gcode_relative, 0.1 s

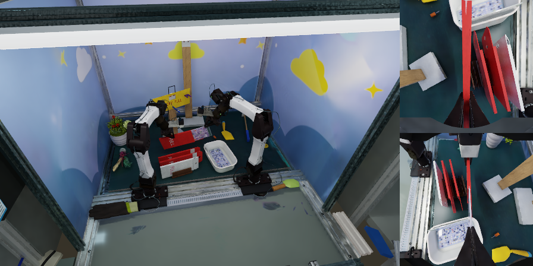R 254 -58 257, 7 59 -81, 100 -3 7, 1. L 263 145 193, 5 -42 -91, -100 3 -7, 9. Camera -795 143 1051, 77 -12 -62, -15 -99 0

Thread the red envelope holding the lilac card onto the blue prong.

T1 G91 G1 X0.0 Y0.0 Z0.0 A0.0 B0.0 C0.0 S0.0
T2 G91 G1 X0.0 Y0.0 Z0.0 A0.0 B0.0 C0.0 S5.8
